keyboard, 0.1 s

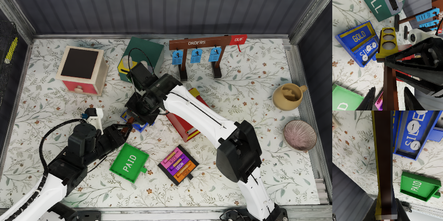R -105 802 316, -50 86 -8, 77 41 -49, 18. L -123 792 271, 59 51 63, 57 -81 13, 38. Camera 928, 1 92 40, 100 -1 0

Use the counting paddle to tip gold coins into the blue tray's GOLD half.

R> x18 L> a1 r1 w1
